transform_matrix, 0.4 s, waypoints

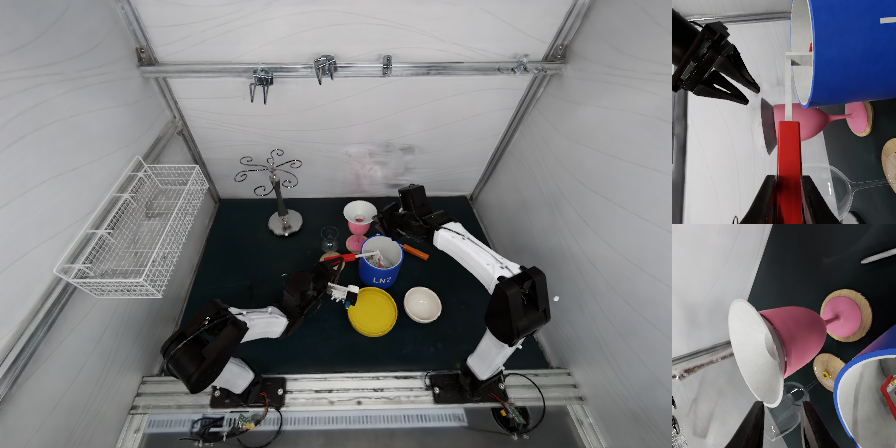R 441 -78 213, 58 49 -65, -49 -42 -76, 28. L 317 48 164, 77 -63 -11, -3 13 -99, 18. Camera -131 64 888, 64 -1 -77, -2 -100 0
right matrix: 0.647 -0.493 0.581 0.441 -0.762 -0.418 0.494 -0.078 -0.001 -0.763 -0.647 0.213; gripper: 0.028
left matrix: -0.638 -0.034 0.770 0.317 -0.766 0.129 -0.629 0.048 -0.078 -0.991 -0.108 0.164; gripper: 0.018

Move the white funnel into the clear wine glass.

right matrix: 0.642 -0.498 0.583 0.460 -0.766 -0.414 0.491 -0.063 -0.003 -0.762 -0.647 0.191; gripper: 0.029
left matrix: -0.638 -0.031 0.770 0.317 -0.766 0.128 -0.630 0.048 -0.079 -0.991 -0.105 0.164; gripper: 0.000
